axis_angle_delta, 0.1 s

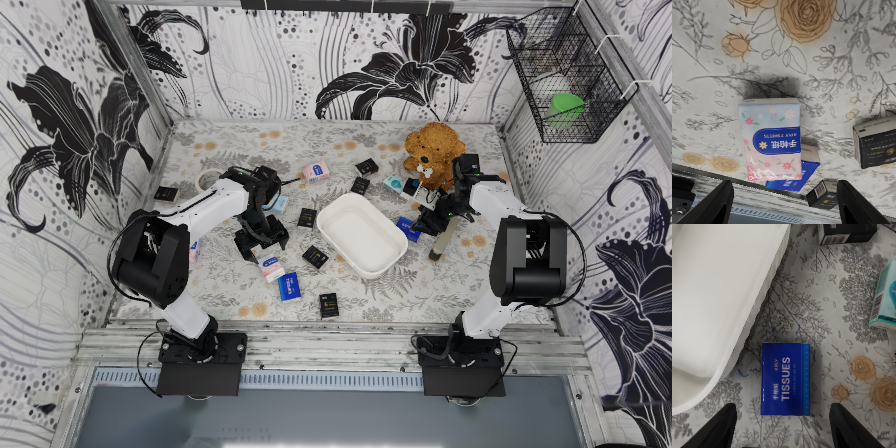R 327 -229 89, 22 46 -86, 90 -44 0, 64. L 219 163 86, -16 -14 -98, 52 -86 4, 71. Camera -191 -4 940, 50 0 -86, 1 -100 1

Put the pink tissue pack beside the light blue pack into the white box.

right position: -0.1 0.1 0.0; rotation: 0.47 0.68 0.56 0.6; gripper: 6.3
left position: -1.5 0.5 0.1; rotation: 0.25 0.93 0.28 4.0; gripper: 7.0
